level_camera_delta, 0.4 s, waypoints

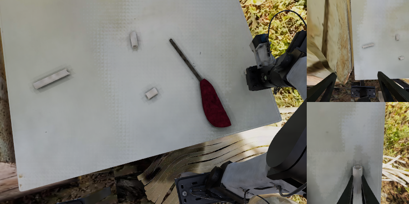R 292 651 263, -8 93 35, 98 1 19, 17. L -393 347 117, -12 87 49, 98 1 22, 92. Camera 669, -1 96 27, 100 2 0

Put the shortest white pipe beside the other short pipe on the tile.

R500496500500499500538 L500500500
